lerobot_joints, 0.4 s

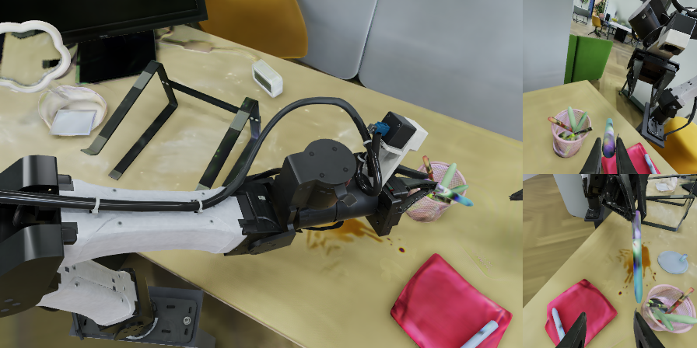R joints 24 64 52 -49 -57 -53, 154 -174 223, -11 87 -48, 99 9 -6, 41. L joints -66 86 47 29 5 -19, 177 -33 242, 33 -93 -17, -87 -37 33, 12. Camera -75 148 695, 48 8 -87, 9 -100 -4
{"right_j1.pos": 24.3, "right_j2.pos": 64.2, "right_j3.pos": 51.8, "right_j4.pos": -49.4, "right_j5.pos": -56.7, "right_j6.pos": -52.9, "right_grip.pos": 45, "left_j1.pos": -66.2, "left_j2.pos": 85.7, "left_j3.pos": 47.0, "left_j4.pos": 28.6, "left_j5.pos": 4.8, "left_j6.pos": -18.9, "left_grip.pos": 13}

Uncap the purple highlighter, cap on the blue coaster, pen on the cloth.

{"right_j1.pos": 34.5, "right_j2.pos": 64.3, "right_j3.pos": 45.0, "right_j4.pos": -31.4, "right_j5.pos": -51.5, "right_j6.pos": -36.0, "right_grip.pos": 46, "left_j1.pos": -70.2, "left_j2.pos": 83.8, "left_j3.pos": 42.8, "left_j4.pos": 32.7, "left_j5.pos": 4.5, "left_j6.pos": -23.5, "left_grip.pos": 0}
